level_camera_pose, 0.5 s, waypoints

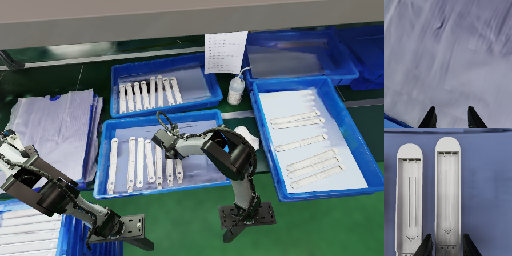R -86 907 471, -4 87 48, 99 -1 11, 35. L -633 774 370, -25 88 41, 84 -1 54, 36. Camera 939, -2 84 55, 100 2 0
R479727368496587548599499511035 L342693342475588541584499554036

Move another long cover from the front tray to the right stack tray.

R478719368496588548599499511035 L342693342475588541584499554035
